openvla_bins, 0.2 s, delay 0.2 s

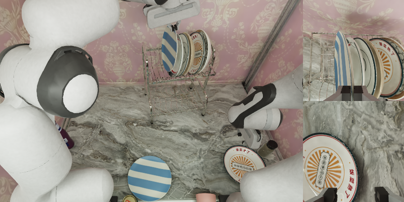R 442 182 872, 0 82 58, 0 -58 82, 45. L 91 -295 720, 20 50 84, 96 -26 -8, 4. Camera 871, -1 -64 -77

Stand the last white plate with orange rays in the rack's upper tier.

128 128 128 128 128 128 154 128 128 128 128 128 128 2
